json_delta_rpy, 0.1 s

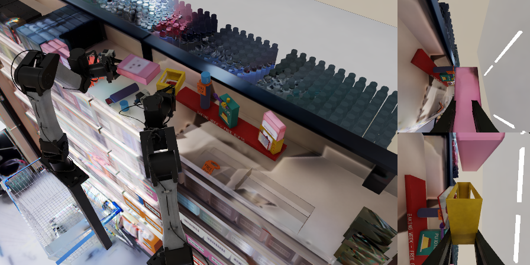R 438 128 223, 93 37 1, -1 -1 100, 36. L 423 368 234, 82 -57 2, -3 -2 100, 21. Camera -190 -532 1023, 50 42 -75, 64 -77 0

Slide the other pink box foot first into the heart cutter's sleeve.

{"right": {"grip": 0.00}, "left": {"position": {"x": -0.4, "y": -2.3, "z": -0.1}, "grip": 0.00}}
